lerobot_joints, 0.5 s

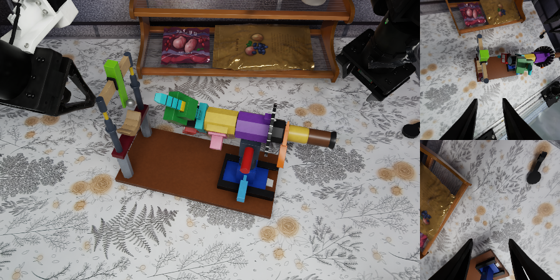R joints 5 106 95 -61 6 58, 418 -287 151, 31 -8 -95, -78 -59 -20, 60. L joints -17 74 84 -68 15 -1, 277 173 268, 40 -39 -83, -40 -89 23, 43. Camera -30 4 590, 59 -2 -81, -2 -100 1
{"right_j1.pos": 5.1, "right_j2.pos": 105.7, "right_j3.pos": 94.6, "right_j4.pos": -60.9, "right_j5.pos": 6.0, "right_j6.pos": 57.6, "right_grip.pos": 63, "left_j1.pos": -17.2, "left_j2.pos": 74.4, "left_j3.pos": 84.0, "left_j4.pos": -68.4, "left_j5.pos": 15.2, "left_j6.pos": -1.2, "left_grip.pos": 46}

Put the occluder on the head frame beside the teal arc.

{"right_j1.pos": 2.0, "right_j2.pos": 109.7, "right_j3.pos": 85.6, "right_j4.pos": -49.6, "right_j5.pos": 22.7, "right_j6.pos": 62.5, "right_grip.pos": 64, "left_j1.pos": -17.2, "left_j2.pos": 74.4, "left_j3.pos": 84.0, "left_j4.pos": -68.4, "left_j5.pos": 15.2, "left_j6.pos": -1.2, "left_grip.pos": 46}
